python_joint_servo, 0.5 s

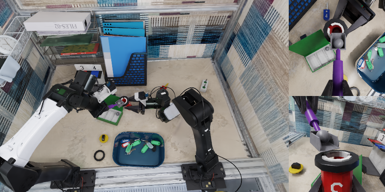R joints 30 120 49 78 -58 -5, 316 44 141, 2 100 5, 98 -3 18, 40. L joints -30 74 78 -66 10 20, 246 132 230, 29 -38 -88, -79 -61 0, 16. Camera -148 -19 889, 56 -3 -83, -6 -100 0
right.servo_j([0.527, 2.099, 0.848, 1.363, -1.011, -0.094])
right.gripper.move(0.040)
left.servo_j([-0.522, 1.285, 1.355, -1.158, 0.173, 0.351])
left.gripper.move(0.016)

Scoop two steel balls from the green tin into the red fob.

right.gripper.move(0.000)
left.servo_j([-0.548, 1.365, 1.465, -1.274, 0.114, 0.327])
left.gripper.move(0.000)
